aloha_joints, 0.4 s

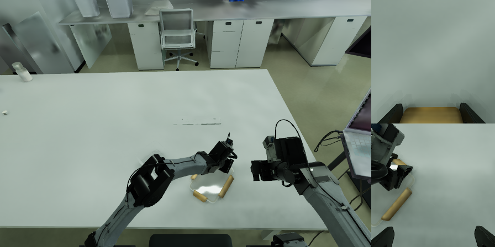R joints 7 56 53 -54 2 4, 252 -284 190, 55 4 -83, 6 -100 -1, 92. L joints -53 142 108 -14 -12 -13, 399 -169 18, 55 -40 -73, -58 -81 0, 64. Camera -106 -6 817, 69 2 -72, 1 -100 -3
[-0.929, 2.479, 1.879, -0.242, -0.205, -0.229, 0.70, 0.130, 0.971, 0.930, -0.941, 0.032, 0.061, 1.00]

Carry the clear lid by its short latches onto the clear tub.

[-0.922, 2.479, 1.898, -0.290, -0.331, -0.391, 0.65, 0.359, 0.856, 0.701, -0.765, 0.197, 0.252, 1.00]
